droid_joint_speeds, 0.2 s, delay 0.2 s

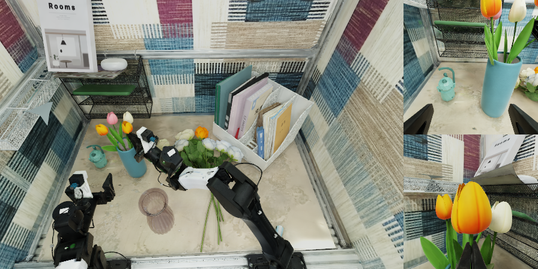R joints 52 131 88 64 -3 1, 390 205 275, 55 77 33, 82 -58 -1, 4. L joints 11 20 7 8 11 1, 265 324 197, 100 1 -10, 1 -100 0, 92. Camera -109 -34 886, 63 -3 -78, -4 -100 0

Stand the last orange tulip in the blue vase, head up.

[0.00, 0.00, 0.00, 0.00, 0.00, 0.00, 1.00, 0.00, 0.00, 0.00, 0.00, 0.00, 0.00, 0.00]
